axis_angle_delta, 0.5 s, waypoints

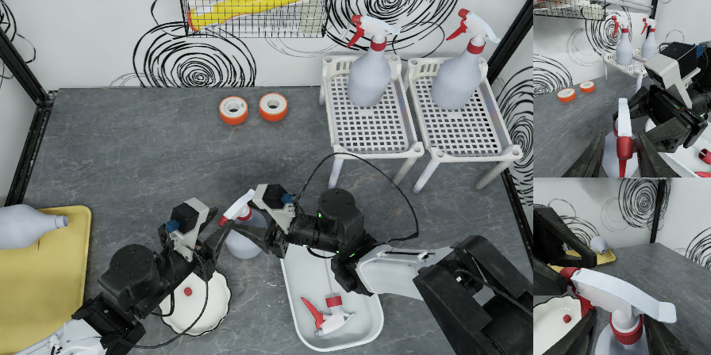R 325 35 153, 31 94 -16, 95 -31 -2, 51. L 294 72 201, 77 -62 -15, -62 -78 3, 34. Camera 6 1 845, 50 -1 -87, -2 -100 0

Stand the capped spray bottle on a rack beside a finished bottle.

right position: -0.5 -1.0 -0.3; rotation: 0.23 -0.05 0.97 5.2; gripper: 5.7
left position: -0.3 0.2 -0.4; rotation: 0.72 0.70 0.01 0.7
